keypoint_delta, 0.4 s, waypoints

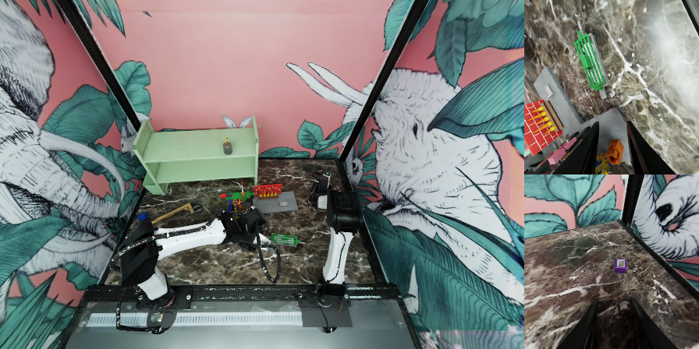R 362 870 639, 42 49 76, 89 -5 -45, 39. L 1 798 301, 37 91 19, -43 35 -83, 35. Camera 891, 2 77 63, 100 -2 0

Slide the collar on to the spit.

R508493508509479510514483499 L500499500497503497500499505
